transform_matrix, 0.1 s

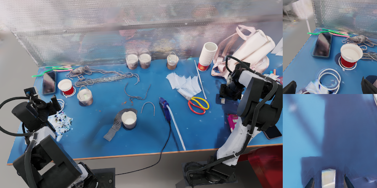R 367 -436 19, 17 -7 -98, -35 -94 1, 37. L 339 461 153, 90 25 -37, 27 -96 1, 88. Camera -95 36 828, 54 -2 -84, -7 -100 -1
right matrix: 0.922 -0.348 0.169 0.367 -0.341 -0.937 -0.071 -0.436 0.183 0.008 -0.983 0.019; gripper: 0.037
left matrix: 0.353 0.269 0.896 0.339 0.106 -0.963 0.247 0.461 0.929 0.008 -0.369 0.153; gripper: 0.088

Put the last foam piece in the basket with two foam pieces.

right matrix: 0.915 -0.348 0.203 0.367 -0.340 -0.937 -0.073 -0.436 0.216 -0.002 -0.976 0.030; gripper: 0.036
left matrix: 0.354 0.269 0.896 0.339 0.106 -0.963 0.247 0.461 0.929 0.008 -0.370 0.153; gripper: 0.087
